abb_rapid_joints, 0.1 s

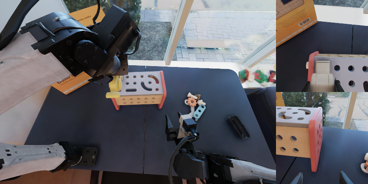R joints 84 69 8 26 70 33, 178 -120 118, 96 19 -20, 20 -98 0, 49. L joints -41 93 91 -65 -26 -41, 327 123 246, 57 9 -81, 10 -99 -3, 30. Camera 72 17 559, 44 4 -90, 5 -100 -2
T_ROB_R: MoveAbsJ [84.4,68.8,8.0,25.5,70.2,33.3], vmax, fine, tool0;
T_ROB_R: g_MoveTo 49.1;
T_ROB_L: MoveAbsJ [-41.3,92.6,91.3,-64.6,-25.8,-40.5], vmax, fine, tool0;
T_ROB_L: g_MoveTo 30.3;

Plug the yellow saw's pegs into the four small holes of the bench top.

T_ROB_R: g_MoveTo 50.0;
T_ROB_L: MoveAbsJ [-39.0,96.0,97.4,-69.1,-21.3,-39.3], vmax, fine, tool0;
T_ROB_L: g_MoveTo 0.2;
